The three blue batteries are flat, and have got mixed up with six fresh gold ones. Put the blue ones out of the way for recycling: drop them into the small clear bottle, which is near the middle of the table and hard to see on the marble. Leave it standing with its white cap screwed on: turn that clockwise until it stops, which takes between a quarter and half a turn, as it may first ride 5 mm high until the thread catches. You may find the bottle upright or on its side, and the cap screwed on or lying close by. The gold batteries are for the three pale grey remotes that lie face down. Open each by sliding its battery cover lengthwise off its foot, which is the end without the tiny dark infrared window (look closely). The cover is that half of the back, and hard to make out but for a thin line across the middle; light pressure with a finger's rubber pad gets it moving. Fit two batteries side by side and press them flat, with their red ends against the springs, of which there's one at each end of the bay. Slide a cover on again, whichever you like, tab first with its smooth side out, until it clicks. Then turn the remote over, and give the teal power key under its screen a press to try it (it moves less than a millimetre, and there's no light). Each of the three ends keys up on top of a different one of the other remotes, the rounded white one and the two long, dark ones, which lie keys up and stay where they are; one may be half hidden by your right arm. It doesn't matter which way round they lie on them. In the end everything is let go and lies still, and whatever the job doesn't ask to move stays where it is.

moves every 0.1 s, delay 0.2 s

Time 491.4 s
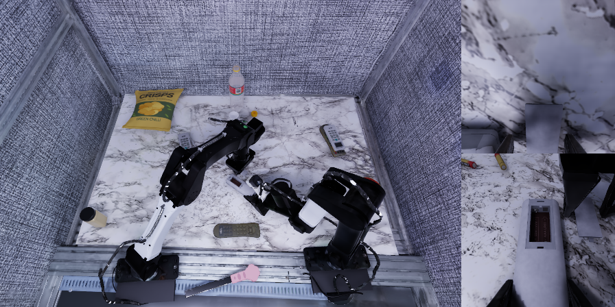C559 R513718336432550554562499579044 L505718360499600499563501578040

L468469487500535502500
L460473485500544502500
L457479486501548502500
L460483489501551501500
L462484491502553501500
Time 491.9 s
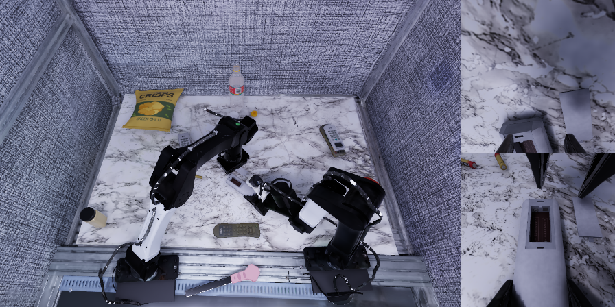C559 R513718336432550554562499579044 L494712353495600494586507551040

L463484493502554500485
L462484493501554500485
L462485493501554499492
L462486493500554499500
L462486492499554499500
